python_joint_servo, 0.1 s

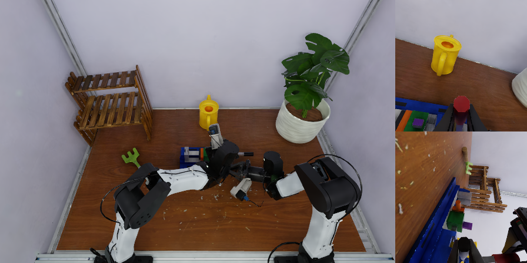R joints 15 110 34 53 -52 -114, 336 -70 77, 32 92 -25, 0 26 97, 13. L joints -51 115 74 19 -44 -35, 429 -38 164, 96 -8 -28, 1 -95 31, 16. Camera -108 43 882, 63 1 -78, 0 -100 -1
right.servo_j([0.267, 1.912, 0.586, 0.932, -0.912, -1.985])
right.gripper.move(0.013)
left.servo_j([-0.886, 2.009, 1.293, 0.331, -0.773, -0.610])
left.gripper.move(0.016)

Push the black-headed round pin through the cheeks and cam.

right.servo_j([0.260, 1.924, 0.604, 0.916, -0.917, -1.984])
right.gripper.move(0.000)
left.servo_j([-0.882, 2.009, 1.279, 0.356, -0.747, -0.613])
left.gripper.move(0.013)
